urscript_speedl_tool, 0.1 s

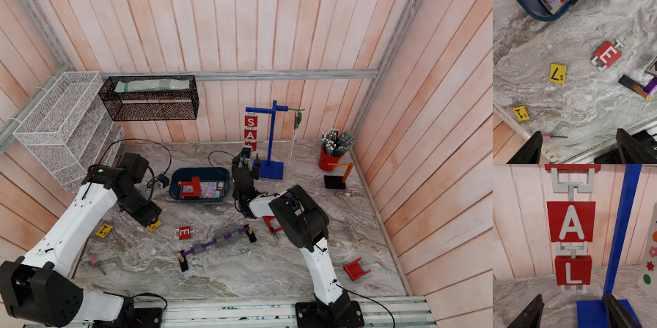R 8 717 634, 16 1 99, 99 0 -16, 60. L -317 700 375, -1 99 17, 80 10 -59, 71. Camera 893, 0 77 64, 100 0 0

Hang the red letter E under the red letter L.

speedl(in_tool([0.000, 0.000, 0.000, 0.00, 0.00, 0.00]), a=5) # right
rq_move(87) # right
speedl(in_tool([0.058, 0.044, 0.066, -0.04, -0.27, 0.67]), a=5) # left
rq_move(53) # left
